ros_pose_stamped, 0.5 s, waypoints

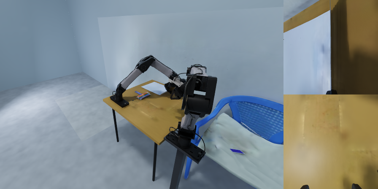R 143 -124 183, 1 64 -77, 100 -1 0, 49. L 421 112 36, 49 54 -68, -4 -77 -63, 1. Camera -496 -509 598, 59 64 -49, 73 -68 0
right_pose: {position: {x: 0.1433, y: -0.1240, z: 0.1830}, orientation: {x: -0.671, y: -0.660, z: -0.239, w: 0.239}}
right_gripper: {position: 0.0492}
left_pose: {position: {x: 0.4209, y: 0.1117, z: 0.0357}, orientation: {x: -0.912, y: 0.104, z: -0.234, w: 0.321}}
left_gripper: {position: 0.0006}

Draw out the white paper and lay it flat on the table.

right_pose: {position: {x: 0.1429, y: -0.1241, z: 0.1825}, orientation: {x: -0.670, y: -0.660, z: -0.239, w: 0.239}}
right_gripper: {position: 0.0503}
left_pose: {position: {x: 0.4234, y: 0.1138, z: 0.0396}, orientation: {x: -0.906, y: 0.102, z: -0.244, w: 0.329}}
left_gripper: {position: 0.0000}
